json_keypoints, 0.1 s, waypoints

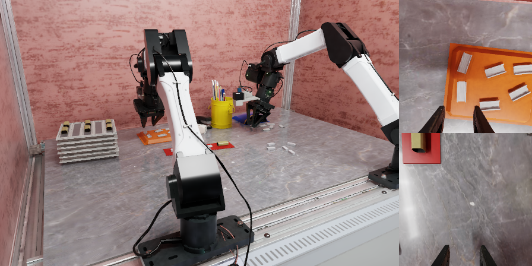R 458 -146 51, 6 37 -93, 99 -16 0, 36. L 575 218 66, 44 1 -90, 4 -100 0, 35. Camera -370 485 360, 85 -42 -32, -44 -90 0
{"right": {"points": [450.7, -189.8, 162.7, 430.4, -141.6, 51.2, 485.2, -150.4, 51.2]}, "left": {"points": [522.2, 215.9, 173.8, 576.1, 190.1, 66.2, 573.9, 245.1, 66.0]}}

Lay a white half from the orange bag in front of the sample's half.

{"right": {"points": [461.0, -261.8, 177.5, 439.2, -213.6, 66.2, 494.7, -221.4, 66.1]}, "left": {"points": [531.4, 214.1, 149.6, 589.7, 190.4, 43.9, 587.2, 245.0, 44.3]}}
